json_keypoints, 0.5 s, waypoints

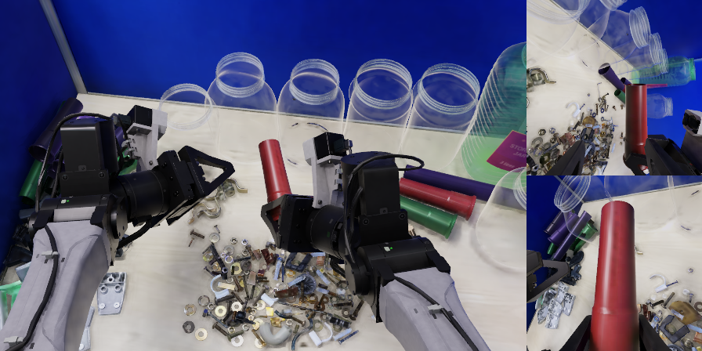R 276 10 146, 48 64 -60, 36 -76 -53, 40. L 299 105 173, 60 -65 -46, 4 -55 83, 56. Camera -86 -17 811, 53 8 -85, 14 -99 0
{"right": {"points": [218.4, -66.9, 218.3, 264.7, 33.1, 162.4, 286.4, -12.4, 130.6]}, "left": {"points": [226.5, 183.3, 228.1, 300.4, 84.2, 204.4, 297.4, 126.1, 141.2]}}

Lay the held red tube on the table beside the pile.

{"right": {"points": [207.1, -65.8, 228.0, 264.3, 23.3, 170.7, 271.9, 8.8, 159.2]}, "left": {"points": [217.4, 168.3, 235.4, 292.4, 67.4, 229.2, 293.4, 101.1, 160.9]}}
